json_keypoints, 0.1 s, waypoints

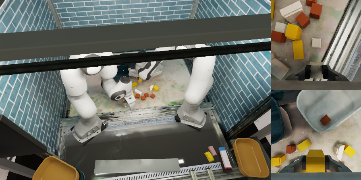R 326 -48 113, 2 0 -100, -27 -96 0, 31. L 123 93 69, -2 1 -100, -91 -41 1, 24. Camera -571 113 1191, 59 -8 -81, -13 -99 0
{"right": {"points": [323.6, -47.7, 232.6, 332.9, -23.3, 112.7, 319.3, -72.5, 112.5]}, "left": {"points": [125.8, 91.1, 188.6, 103.4, 83.9, 68.9, 143.4, 101.9, 68.4]}}

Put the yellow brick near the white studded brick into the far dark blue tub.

{"right": {"points": [410.6, -31.8, 232.5, 414.9, -8.9, 112.5, 405.5, -54.5, 112.5]}, "left": {"points": [194.2, 133.3, 222.3, 179.3, 122.0, 102.4, 208.0, 145.3, 102.3]}}
